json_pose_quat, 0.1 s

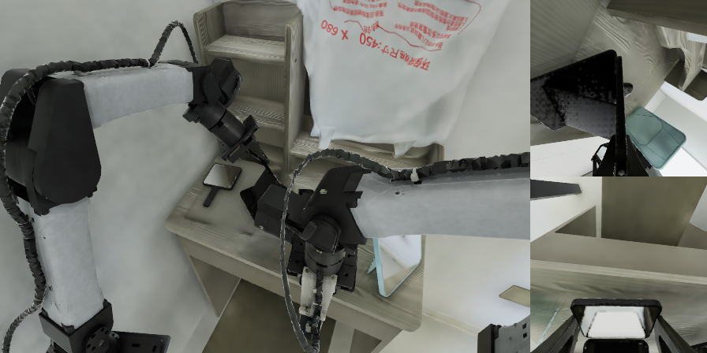R 146 -67 66, 16 -5 -99, 23 97 -2, 67. L 371 53 145, 1 -63 -77, 37 -72 59, 7. Camera -87 -4 555, 70 9 -71, 8 -100 -4
{"right": {"position": [0.146, -0.067, 0.066], "rotation": [0.081, 0.117, 0.990, -0.018], "gripper": 0.067}, "left": {"position": [0.371, 0.053, 0.145], "rotation": [0.332, 0.924, 0.178, -0.059], "gripper": 0.007}}

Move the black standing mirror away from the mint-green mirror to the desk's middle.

{"right": {"position": [0.147, -0.067, 0.070], "rotation": [0.085, 0.120, 0.989, -0.013], "gripper": 0.026}, "left": {"position": [0.348, 0.067, 0.117], "rotation": [0.320, 0.933, 0.105, -0.131], "gripper": 0.000}}
